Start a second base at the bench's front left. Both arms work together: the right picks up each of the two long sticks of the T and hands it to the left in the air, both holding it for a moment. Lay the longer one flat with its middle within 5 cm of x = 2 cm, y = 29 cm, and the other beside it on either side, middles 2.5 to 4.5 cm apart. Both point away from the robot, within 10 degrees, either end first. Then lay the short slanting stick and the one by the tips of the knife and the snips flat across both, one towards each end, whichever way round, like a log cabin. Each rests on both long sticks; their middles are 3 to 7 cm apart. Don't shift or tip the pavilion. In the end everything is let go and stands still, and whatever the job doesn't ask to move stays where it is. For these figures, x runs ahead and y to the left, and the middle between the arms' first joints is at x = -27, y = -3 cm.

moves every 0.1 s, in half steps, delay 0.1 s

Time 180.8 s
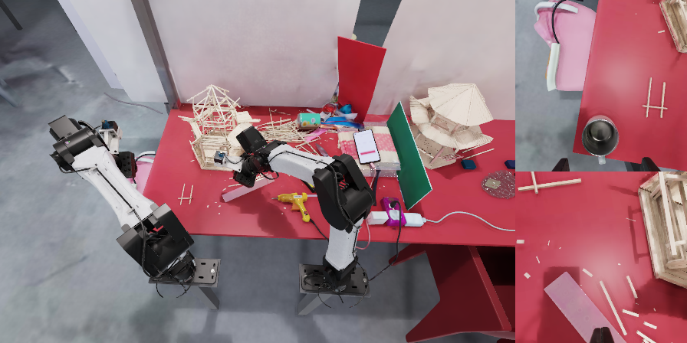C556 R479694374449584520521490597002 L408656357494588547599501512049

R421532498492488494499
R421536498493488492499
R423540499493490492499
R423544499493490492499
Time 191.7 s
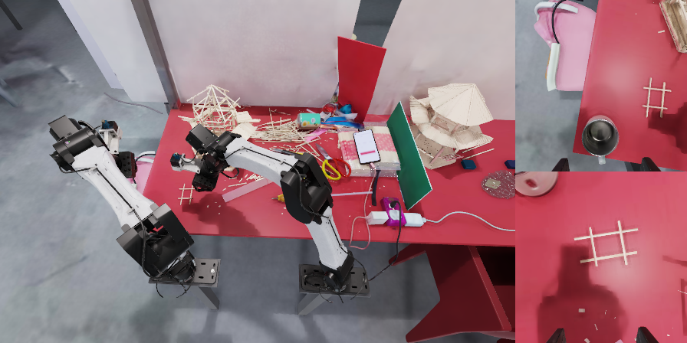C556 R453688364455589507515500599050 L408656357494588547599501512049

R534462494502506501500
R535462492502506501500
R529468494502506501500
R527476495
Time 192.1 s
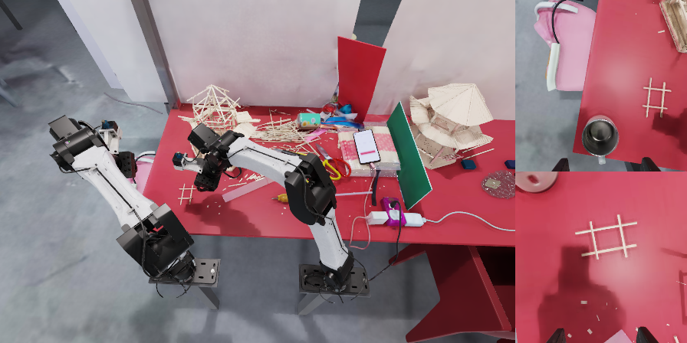C556 R455685363455589508517500599050 L408656357494588547599501512049

R524480496
R521480497
R521480497
R517480497
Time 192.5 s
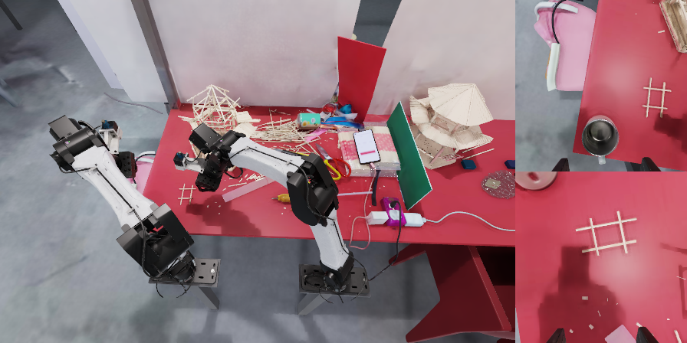C556 R456685363455589508518500598050 L408656357494588547599501512049

R514484498
R512488497
R512488497
R512488497
R512488499
R512488499
R512488499
R512488499
R512488499
R512488499
R512488499
R512488499
R512488499
R510488498
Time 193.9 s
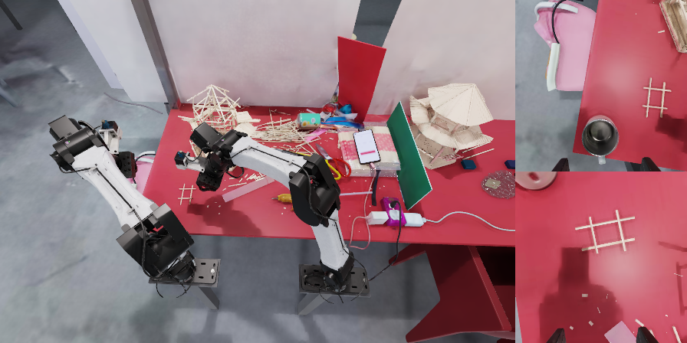C556 R457684363455589508519500598050 L408656357494588547599501512049

R507490499
R503496499
hold
hold
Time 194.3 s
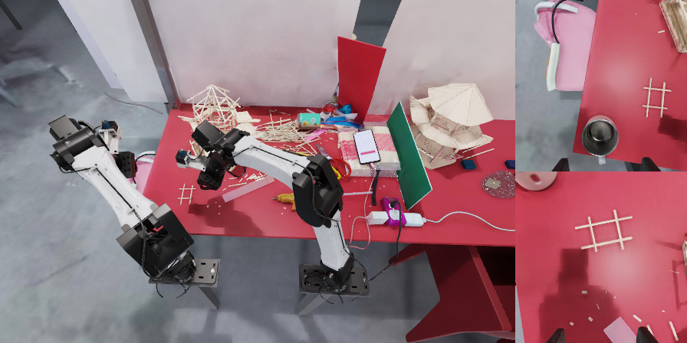C556 R458682363455589509519500598050 L408656357494588547599501512049

hold
hold
hold
hold
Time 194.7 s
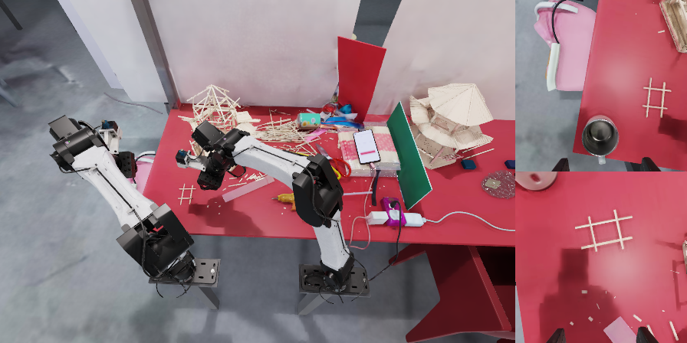C556 R458682363455589509519500598050 L408656357494588547599501512049

hold
hold
hold
hold
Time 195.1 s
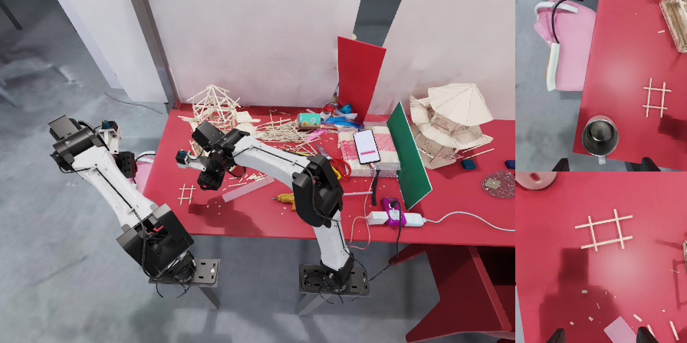C556 R458682363455589509519500598050 L408656357494588547599501512049

hold
hold
hold
hold
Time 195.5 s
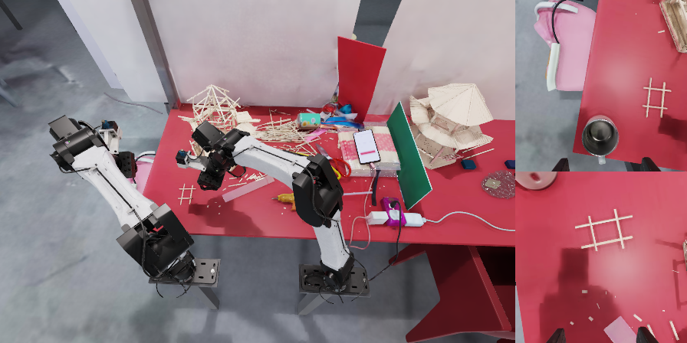C556 R458682363455589509519500598050 L408656357494588547599501512049

done
